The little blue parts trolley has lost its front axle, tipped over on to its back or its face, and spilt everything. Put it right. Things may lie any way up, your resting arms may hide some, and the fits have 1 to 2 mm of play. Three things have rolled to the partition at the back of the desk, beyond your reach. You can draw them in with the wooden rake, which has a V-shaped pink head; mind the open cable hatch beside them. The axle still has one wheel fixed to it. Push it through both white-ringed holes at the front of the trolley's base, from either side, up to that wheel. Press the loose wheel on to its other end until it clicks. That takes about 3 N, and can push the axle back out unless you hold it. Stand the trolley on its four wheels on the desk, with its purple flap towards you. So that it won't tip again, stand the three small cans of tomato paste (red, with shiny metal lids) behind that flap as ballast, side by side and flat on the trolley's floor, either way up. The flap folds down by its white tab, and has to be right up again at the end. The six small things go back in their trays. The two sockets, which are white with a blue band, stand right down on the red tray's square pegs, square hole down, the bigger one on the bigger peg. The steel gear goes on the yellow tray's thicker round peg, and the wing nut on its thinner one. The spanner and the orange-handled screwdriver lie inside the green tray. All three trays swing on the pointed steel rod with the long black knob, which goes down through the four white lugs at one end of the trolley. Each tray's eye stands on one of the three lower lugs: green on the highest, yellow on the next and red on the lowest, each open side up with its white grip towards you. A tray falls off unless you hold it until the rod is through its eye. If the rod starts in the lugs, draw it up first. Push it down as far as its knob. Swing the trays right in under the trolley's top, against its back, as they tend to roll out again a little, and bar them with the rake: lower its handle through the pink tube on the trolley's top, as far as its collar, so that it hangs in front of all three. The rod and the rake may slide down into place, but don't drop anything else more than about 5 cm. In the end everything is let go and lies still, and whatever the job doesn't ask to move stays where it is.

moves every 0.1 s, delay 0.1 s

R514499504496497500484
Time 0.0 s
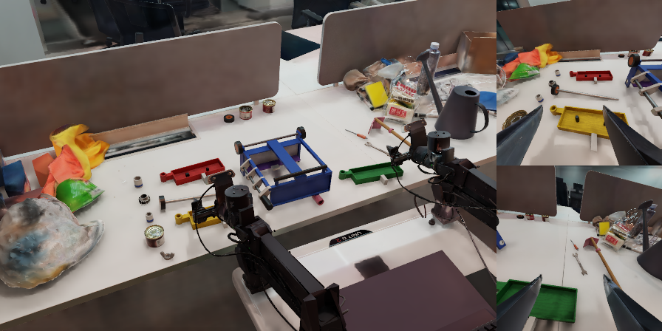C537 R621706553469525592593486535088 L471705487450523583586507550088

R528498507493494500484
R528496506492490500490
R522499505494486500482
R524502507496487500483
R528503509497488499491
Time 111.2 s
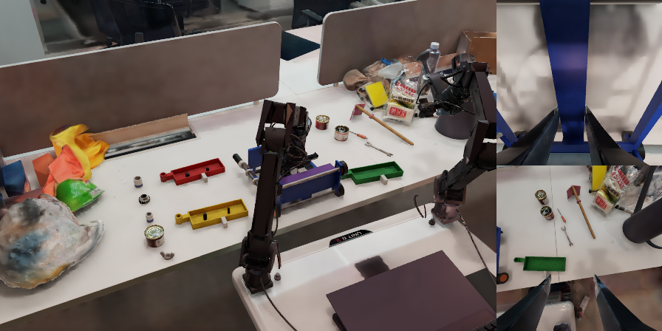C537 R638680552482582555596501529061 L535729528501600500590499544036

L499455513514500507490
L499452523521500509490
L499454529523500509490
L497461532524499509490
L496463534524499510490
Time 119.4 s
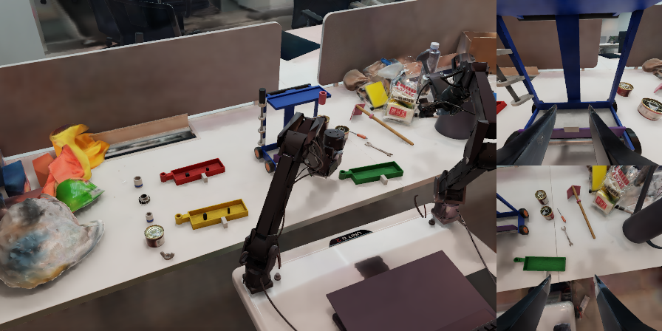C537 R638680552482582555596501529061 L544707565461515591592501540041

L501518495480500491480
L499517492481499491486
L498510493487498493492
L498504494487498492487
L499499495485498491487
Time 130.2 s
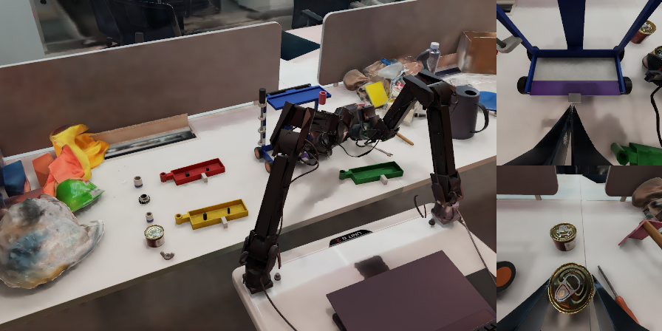C537 R584729606463549579590500543053 L548715552472574561591499542000

R500502499
R500502499
R500502499
R501502499
R501502499
R500502499
R500502499
R500502499
R500502499
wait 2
R495495496 L497491489
R490487492499501499490 L494481477499499499500
R487482490498502498490 L494474472
R481480484499504497490 L487478472499498499500
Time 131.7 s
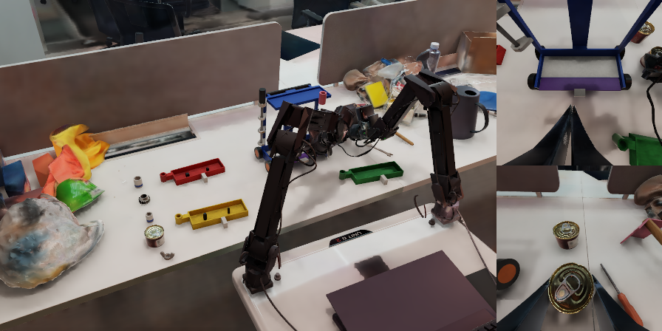C537 R581729603464554576590499543053 L547709546473574561590498543000

R478479481501506495490 L479485472497498500500
R475479477501507494490 L475486473497498500500
R485482487502505497490 L485491483
R489477489503507499490 L484493484498499499500
R487471486504509499490 L479494480497498499500
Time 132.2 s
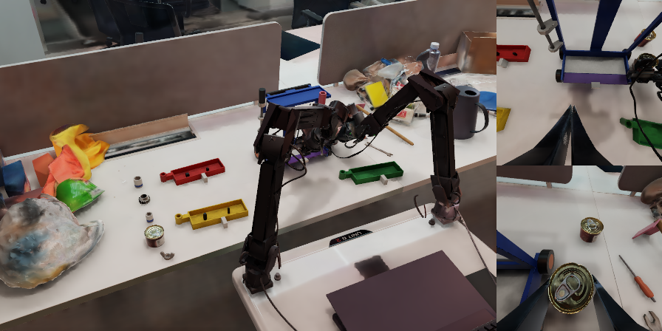C537 R573726592473560575592492539053 L538702535471575559589499545000

R482463482506510499490 L474490475497498499500
R486471489505506501490 L483494484
R486479492504507503490 L483496484
R478483489503506505490 L479496480497500499500
R468481484504506506490 L473491477
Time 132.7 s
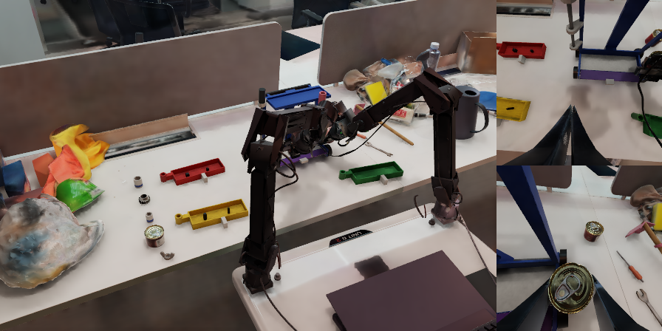C537 R564717585480558579594489532053 L528697525470577557588499548000

R479486491504505505490 L482495485
R481491493504507505490 L483497484497500500500
R477494490505507505490 L479497481497500499500
R469494485505507507490 L472494477
R478492490504505506490 L482497485
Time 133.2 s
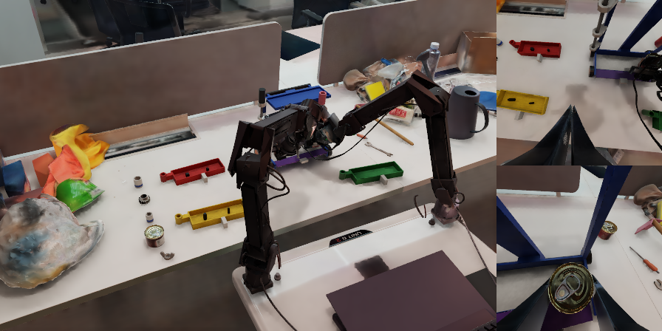C537 R551718576481557580596493528053 L516692516470577556586498550000

R482492492505507506490 L483498485497501500500
R478493488507509507490 L479497482496501500500
R472495482508509508490 L472494477497500500500
R480493487506506507490 L483498485
R494489500505506505490 L483499485497501499500
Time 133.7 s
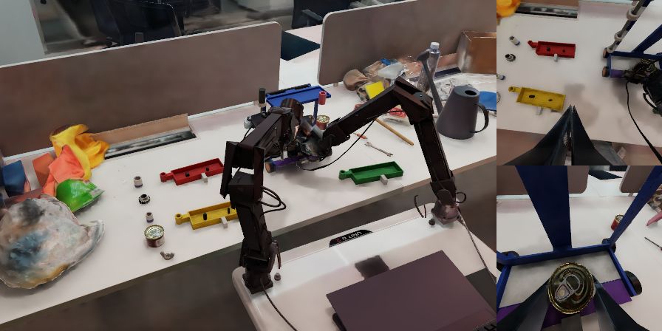C537 R539721567481553583597497524053 L505689508468578554585498552000

R501487507505505504490 L478498482497501499500
R502487507505505503490 L472495477497500499500
R501488506504504503490 L483498485497501499500
R499488504504503503490 L484500486497502499500
R499491503503502502490 L479499483497502499500
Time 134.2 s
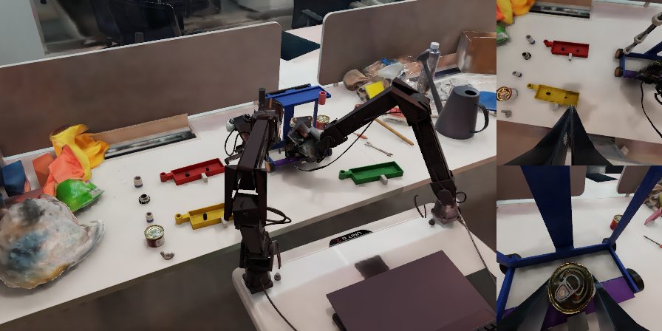C537 R541719569485551585598498519053 L494687500469579552585498553000

R499493502 L473496478
R499495501 L484498486498502500500
R499497500 L485499486497503499500
R499497500 L479498483497502499500
R500498500 L474496478498502499500
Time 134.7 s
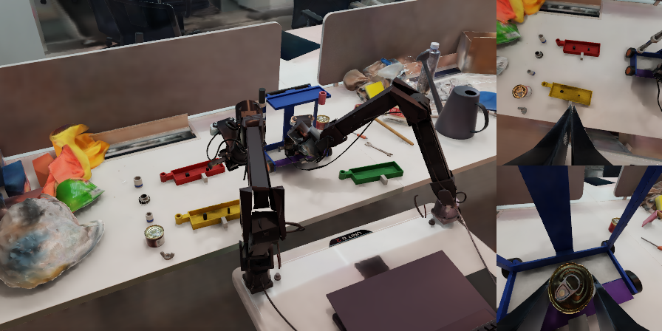C537 R540718570485549586598499518053 L482684490467580550583499555000

L485497487499503499500
L485497488499504499500
L479496485499503499500
L475494482499503500500
L485495489499505499500
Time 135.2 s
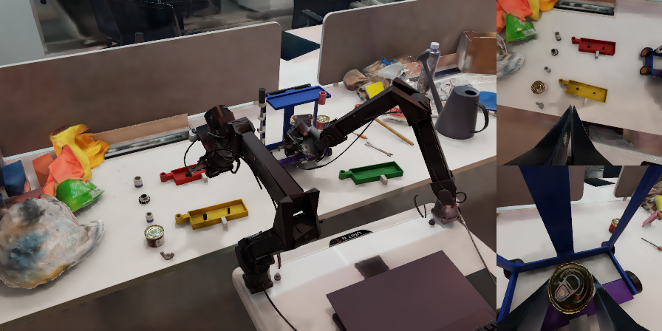C537 R540718570485549586598499518053 L470682481466581548582500557000

L489496492500505499500
L489497492500504499500
L489497492500503499500
L491497495501504499500
L493497497501504499500
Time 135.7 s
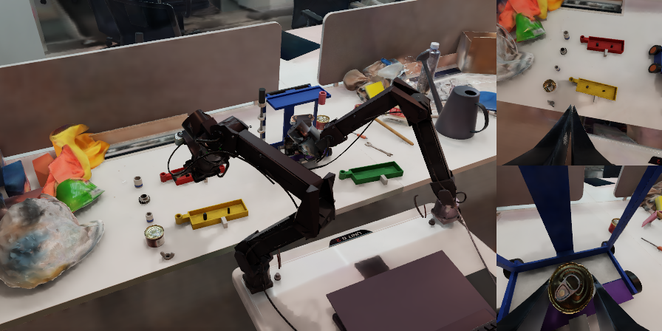C537 R540718570485549586598499518053 L464681475467582547583501556000

L495497499501503499500
L496498500501503499500
L495498499502502499500
L495498499502502499500
L495497500502503499500
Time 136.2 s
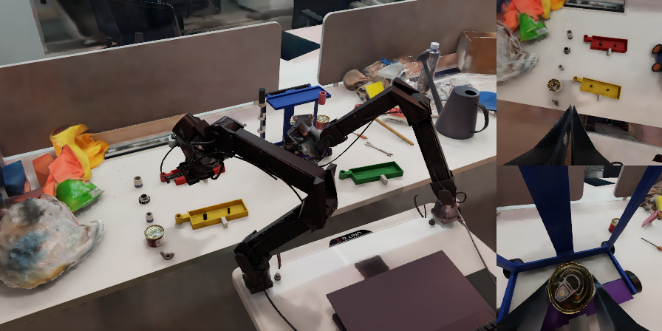C537 R540718570485549586598499518053 L461680472467582547583501556000

L498498502501503499500
L500498504501503499500
L501499504502502499500
L500499504
L500499505502502499500
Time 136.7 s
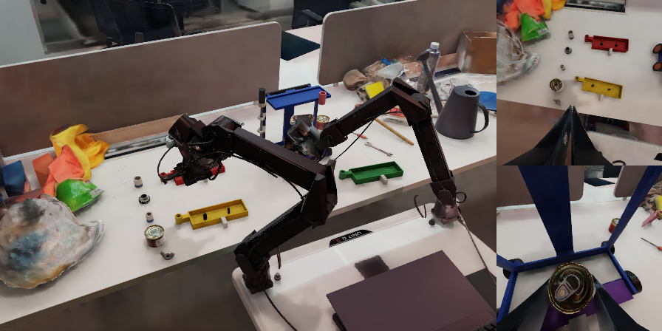C537 R540718570485549586598499518053 L461680471467582547583501556000

L500499505502502498500
L500499504
L500498502
hold
hold
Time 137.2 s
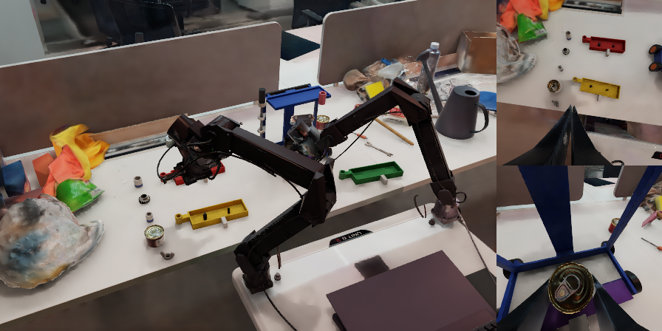C537 R540718570485549586598499518053 L461680472470582549584499554000

hold
hold
R497500506
R494500510
R492501511
R494505509
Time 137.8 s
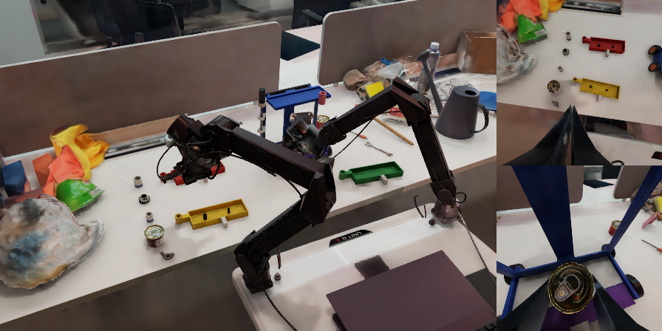C537 R539716573486548587599501516053 L461680472470582549584499554000

R494509504
R494511502
R495512501498498500490
R495512501
R495510501
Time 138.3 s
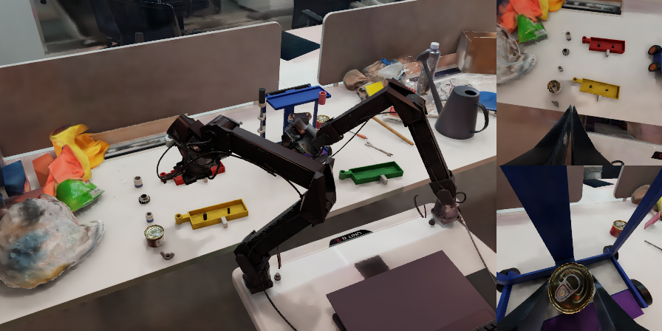C537 R539719575486548587599500516053 L461680472470582549584499554000

R496508500499498500514
R496505499499498500509
R497505499499498500506
R498506498
R498507498
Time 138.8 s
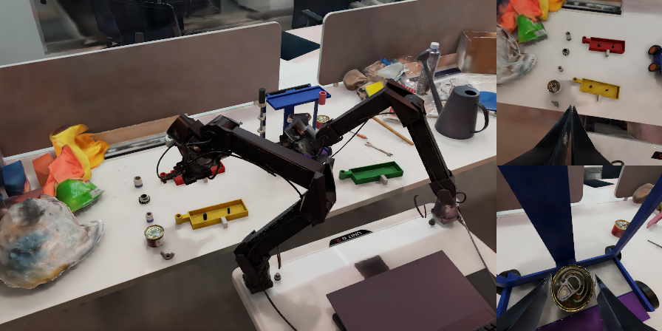C537 R538719575485547587599501516062 L461680472470582549584499554000

R498506498
R499505498
R500503499
R500502499
hold
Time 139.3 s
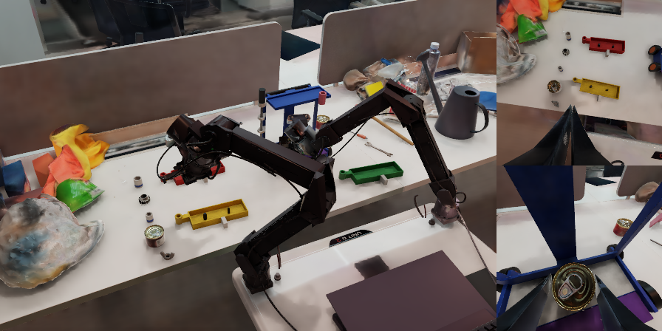C537 R537720575484548586598501518062 L461680472470582549584499554000

hold
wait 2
R502494490 L489509496505502503526
R504488479 L478519492510504506526
R504484478 L479519493510505507519
R509481480500501502500 L481519496510506507529
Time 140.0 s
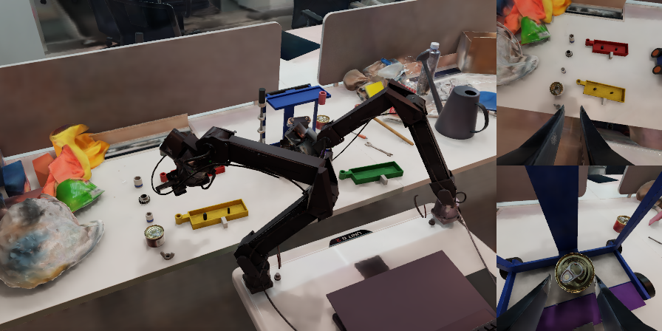C537 R538719568483550585598500520062 L455686469467576556584497554025

R517484480498502501500 L480523496510506507526
R520484477498501500500 L478530495509506506515
R514487483 L485520498507505506500
R519486489498501499500 L485519498507504506527
R528483492496501499500 L483523497508504506527
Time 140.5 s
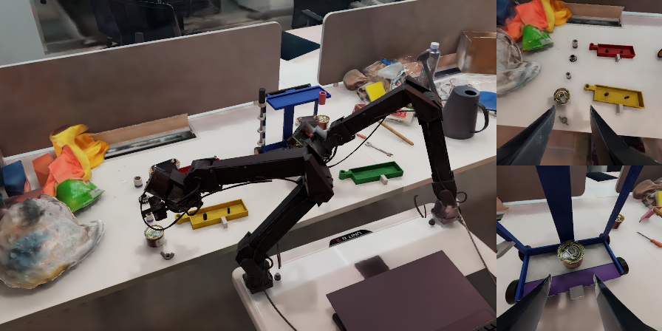C537 R545714559483554583598499521062 L447697467465565567588498548060

R532480491495500499500 L480531496508504506516
R522486494496500500500 L486520498506504505500
R524489496495499499500 L486519500507504506500
R529488496494499499500 L485525502508504506500
R534483497494499499500 L483533501509504506500
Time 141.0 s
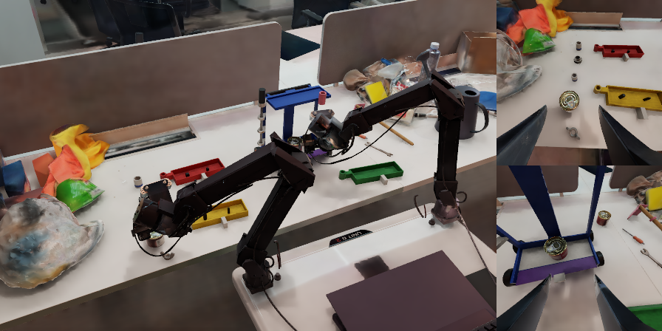C537 R557707556482561578598500522062 L439711466465556575590497544076

R523488498496499499500 L487519501507503506500
R525490498496499498500 L494505502504502505500
R530488498495498498500 L499498503502502503500
R536484499495498498500 L502500502
R523490500497499499500 L503501502
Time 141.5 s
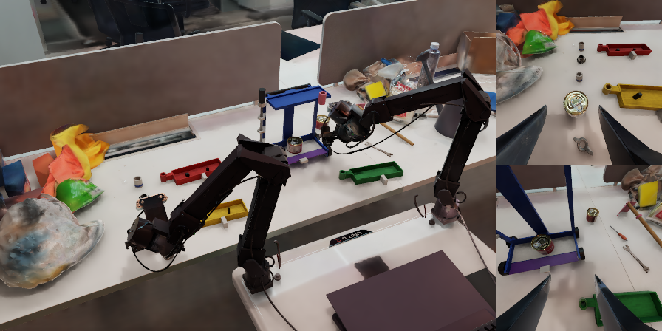C537 R571700555482566573597501523062 L435715466463550579591500542076

R524492499497499498500 L503500502
R529490499496498498500 L503500502
R537485500495499498500 L503500501
R523491500497499499500 L502501500
R524493499496498498500
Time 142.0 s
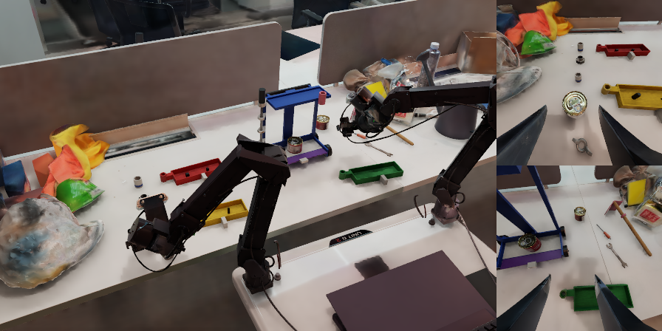C537 R584695555483570569597500524062 L436715466464549579591500541076

R529492499496498498500
R537487500496498498500
R523493499497498498500
R523494498497498498500
R529491499496498499500
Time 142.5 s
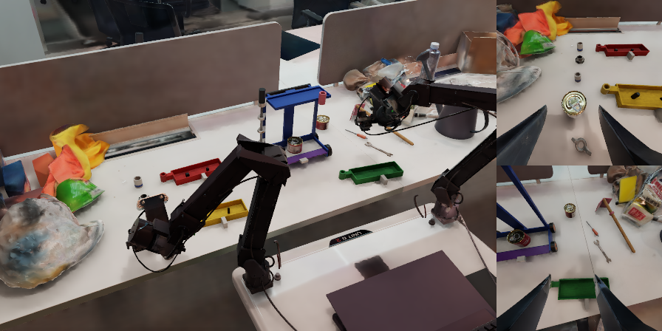C537 R596692555483575564596500527062 L436715466464549579591500541076

R537487499496499499500
R522492498497498499500
R522493498498497499500
R528491498497497499500
R536488498497498499500
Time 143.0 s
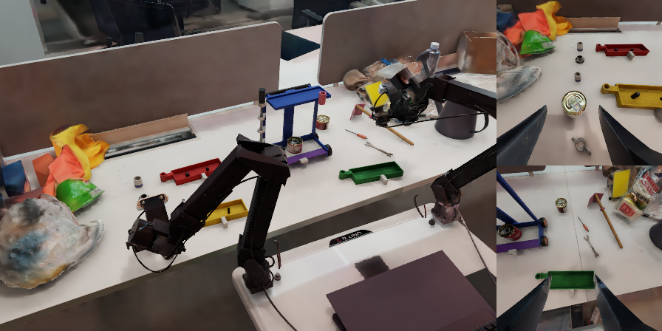C537 R611687555483578560596500526062 L436715466464549579591499541076

R521492498498498499500
R521493497498497499500
R528492497498497500500
R533489497
R520492497499497500500
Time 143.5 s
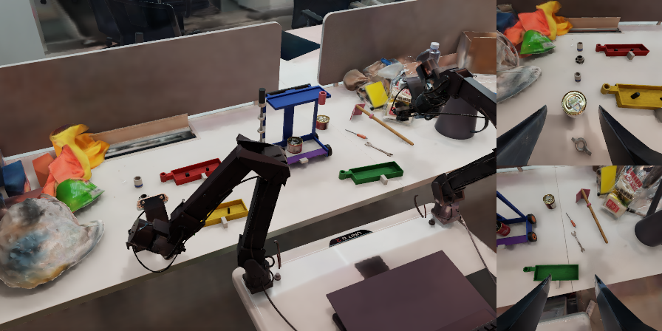C537 R626684554484580558597501525062 L436716466464549579591499541076

R516495497499496499500
R515495498499497500500
R516495498
R511495498
R509496498
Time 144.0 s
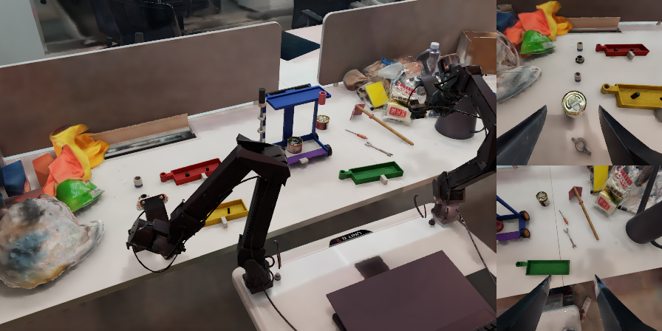C537 R634682553484581556596500527062 L436716466464549579591499541076

R507496499500498500500
R506496499
R505497499
R505497499
R505496500
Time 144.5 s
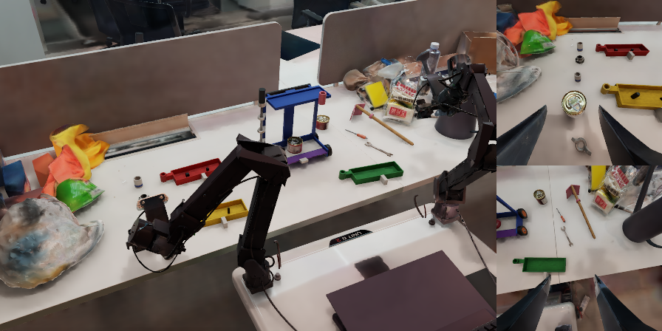C537 R638681552484582555596500528062 L436716466464549579591499541076

R502497500
R499497500
R498498500
R498498500
R498498501
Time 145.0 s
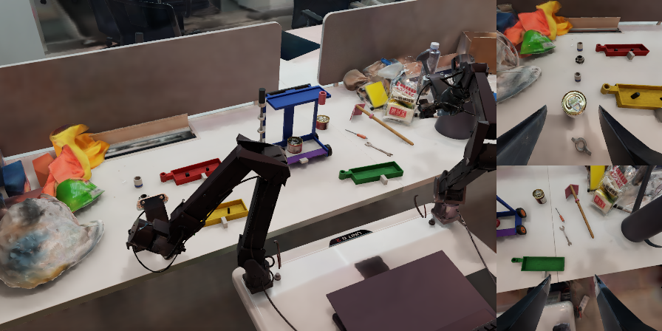C537 R639681552484582555596500528062 L436716466464549579591499541076

R498498501
R499498501
hold
hold
hold
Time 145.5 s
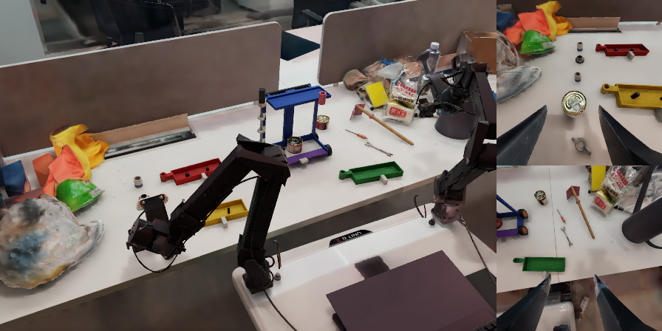C537 R638680552483581556596500529062 L436716466464549579591499541076

L497511506
L494520511
L493517509
L491513506
L491512506
L492513505
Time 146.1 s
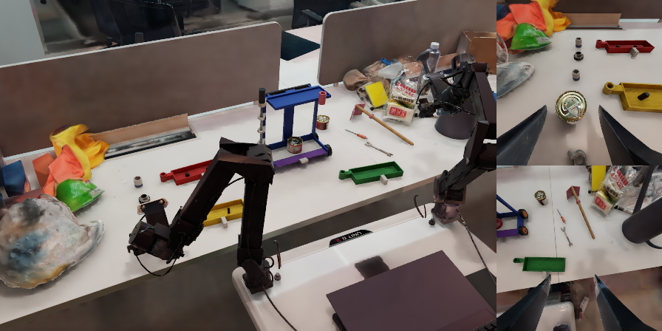C537 R638680552483581556596500529062 L435724470466549580592498540076

L492510504
L494507503499498501500
L495506503
L495506502
L494507502
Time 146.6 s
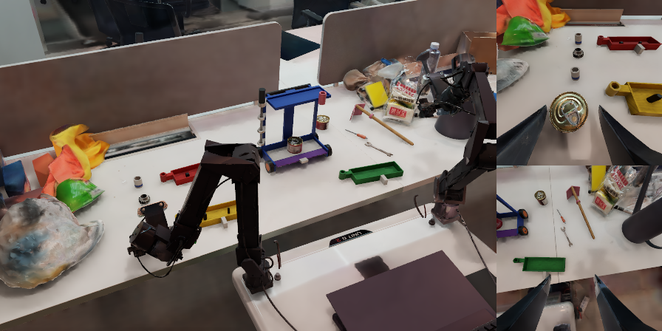C537 R638680552483581556596500529062 L434727472466549580592498540076

L494506502
L495505502
L496502500499498501461
L496501499499498501461
L497500499499498501474
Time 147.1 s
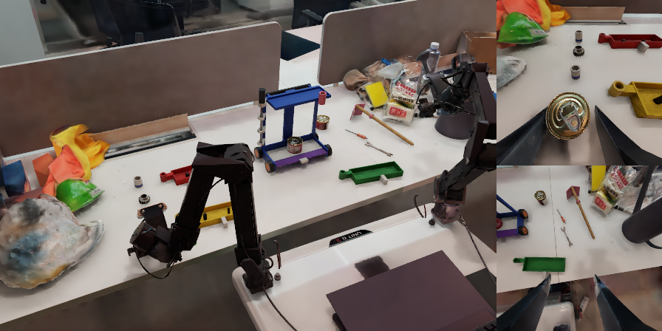C537 R638680552483581556596500529062 L433729473466549580591498541054

L497500499499499501484
L497501499499499501484
L497501499499499501484
L497500499
L498501499
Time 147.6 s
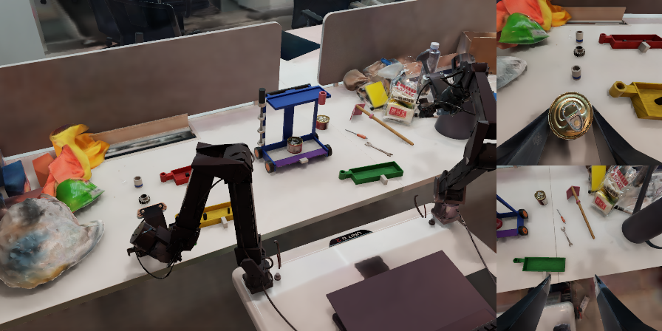C537 R638680552483581556596500529062 L433729473465549580591498541054

hold
hold
hold
hold
L505485504
L510470508500501500490
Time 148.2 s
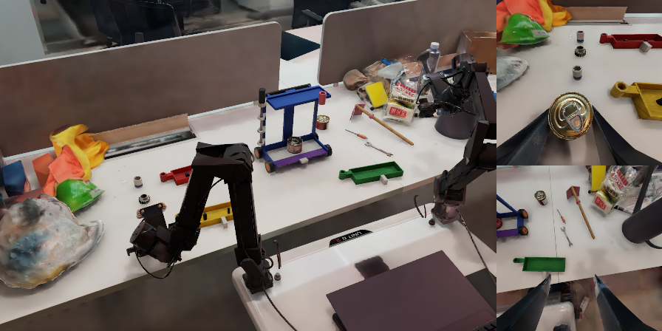C537 R638680552483581556596500529062 L432728473463550578590500543054

L521469517502504499490
L529479523502505498490
L533486525502504497490
L522490517502502498490
L521491517503502499490
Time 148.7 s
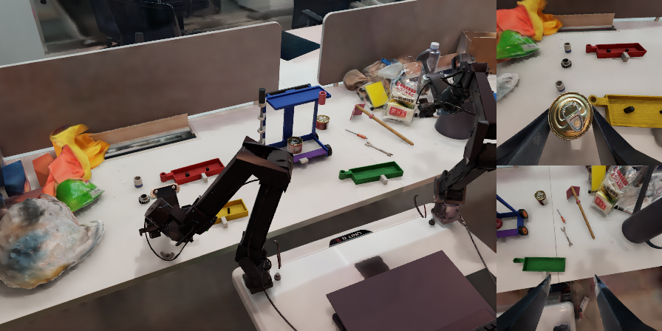C537 R638680552483581556596500529062 L443719482467550580593500538054

L525491521502502499490
L530488527503503500490
L519491518
L519493517502501500490
L523491522502502500490
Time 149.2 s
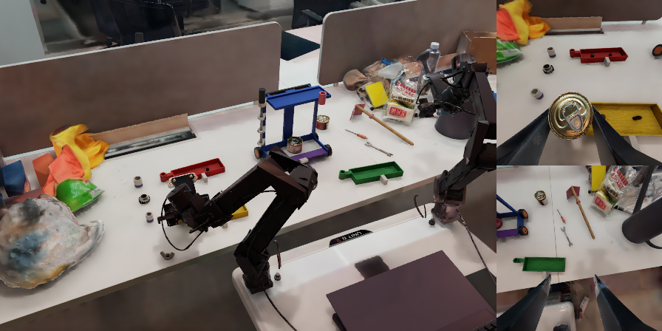C537 R638680552483581556596500529062 L454717490469551580593499537054

L529489527503503500490
L519492518
L518493518502501500490
L522492522
L529490527503502500490
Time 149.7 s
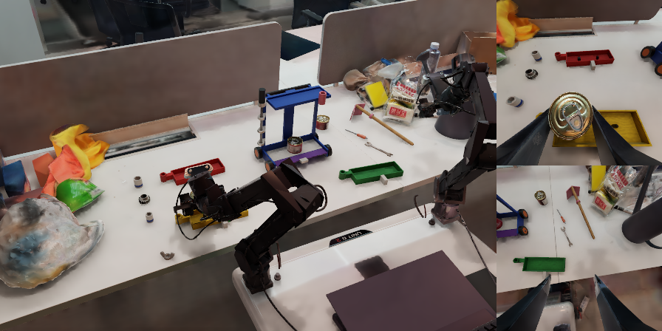C537 R638680552483581556596500529062 L466716500473552581595499532054

L518491519504501500490
L517491519504501500490
L522490524504501501490
L529489529504502500490
L517488522504500500490
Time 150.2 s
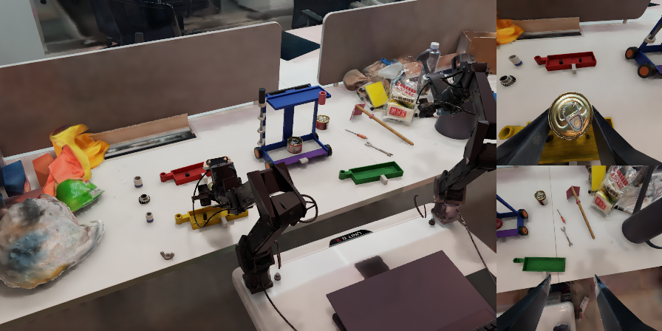C537 R638680552483581556596500529062 L478716509475552582596500529054

L516488522504500500490
L521490525504501500490
L529489530504502500490
L519489522505501499490
L518489522505500499490
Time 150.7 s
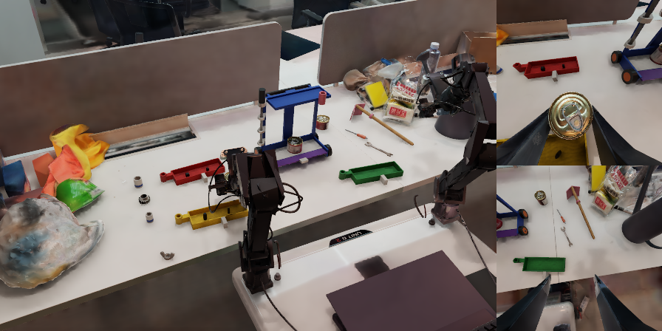C537 R638680552483581556596500529062 L488715518478552583597500526054

L522491525504500499490
L529490531504502499490
L518490522504501499490
L518491522504501499490
L523492526504501499490
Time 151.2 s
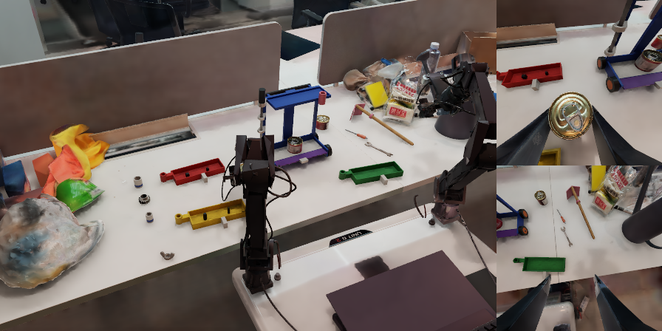C537 R638680552483581556596500529062 L497714528478552583597500525054

L530492530504502499490
L520491522504501499490
L518492522504500499490
L522493526503501499490
L528493531503502498490
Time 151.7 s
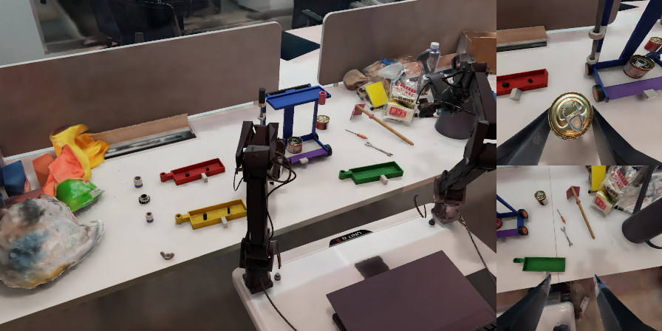C537 R638680552483581556596500529062 L508715539480551584597501522054

L520493521503501498490
L518497520502501499490
L521498525
L525497529502502499490
L518496521502502499490
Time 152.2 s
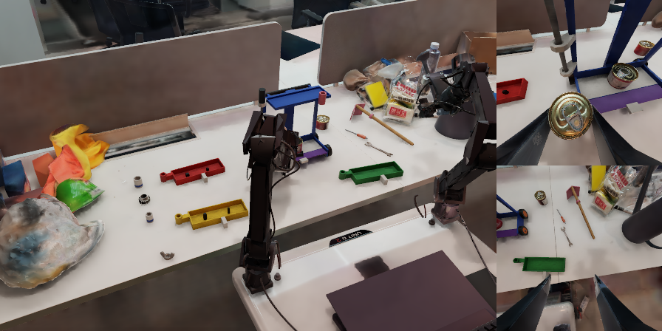C537 R638680552483581556596500529062 L519715550483550585598500519054

L511498518
L509499518
L509499518502501499490
L508498515502502499490
L506497513502502499490
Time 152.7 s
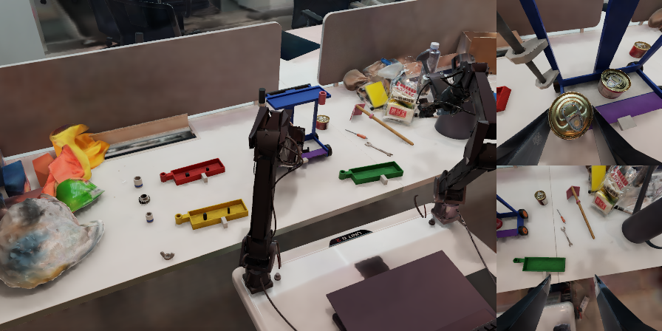C537 R638680552483581556596500529062 L523717557484551585598501519054

L506496512503502498490
L506495511503501498490
L506494511503501499490
L506493511503501499490
L506494510503501499490
